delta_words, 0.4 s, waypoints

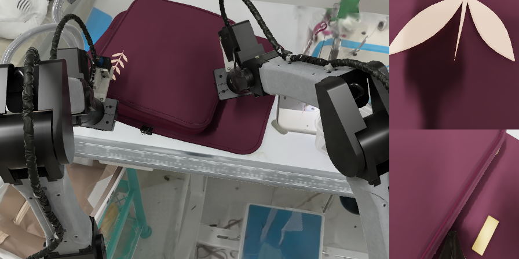R 80 788 679, -14 80 59, 97 -1 24, 0. L -197 807 604, 11 86 50, 98 0 -22, 25. Camera 821, 0 82 58, 100 0 0

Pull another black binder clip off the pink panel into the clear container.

R right 8 up 1 away 16 cw 1 L right 25 down 2 near 36 tipnear 1 ccw 11 close 6
